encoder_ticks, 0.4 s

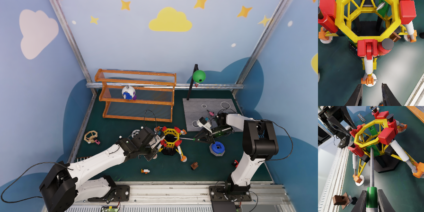R joints -1 105 61 -66 -63 -82, 256 -158 113, -14 89 -44, 88 -9 -46, 16. L joints -47 67 41 -30 4 2, 192 79 120, 34 -46 -82, -78 -62 3, 31. Camera -138 74 882, 64 -2 -77, 0 -100 2
2038,3241,2748,1299,1337,1116,16,1513,2809,2516,1708,2096,2073,31

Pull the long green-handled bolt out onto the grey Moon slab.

1995,3264,2761,1209,1358,1021,1,1513,2809,2516,1708,2096,2073,32
